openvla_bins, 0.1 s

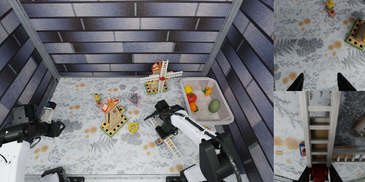R 151 245 840, -1 62 78, 87 -39 32, 30. L -382 166 729, 10 9 99, 98 14 -12, 57. Camera 874, 0 -64 -77

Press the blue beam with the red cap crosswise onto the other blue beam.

128 129 129 127 130 128 0 128 128 128 128 128 128 156
